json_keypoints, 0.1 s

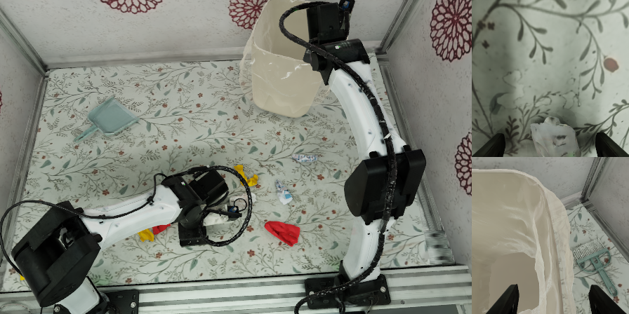R 541 -304 252, 67 -37 -64, -46 -89 2, 58. L 184 63 13, 1 0 -100, -100 -7 -1, 77. Camera -38 -37 888, 43 -2 -90, -6 -100 -1
{"right": {"points": [460.7, -260.2, 328.7, 559.5, -269.7, 250.8, 523.2, -338.8, 252.3]}, "left": {"points": [182.9, 63.4, 133.2, 135.2, 59.9, 13.0, 232.0, 66.7, 13.5]}}

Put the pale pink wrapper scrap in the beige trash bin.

{"right": {"points": [465.2, -264.6, 329.9, 556.2, -293.5, 255.1, 539.8, -324.7, 255.6]}, "left": {"points": [181.8, 65.9, 135.6, 154.9, 63.5, 15.5, 210.1, 67.7, 15.8]}}
